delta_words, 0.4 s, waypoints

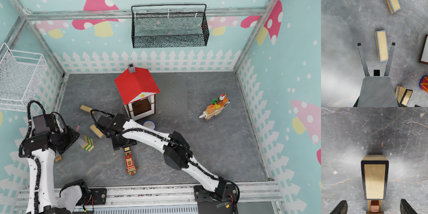R -157 912 318, -2 100 1, 95 2 31, 64. L -369 813 321, 11 88 46, 70 -40 59, 28. Camera 986, 1 86 51, 100 -2 0

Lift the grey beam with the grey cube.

R right 4 down 3 near 1 cw 1 tipright 2 close 1 L right 1 up 3 away 1 tipaway 1 cw 1 tipleft 1 close 28
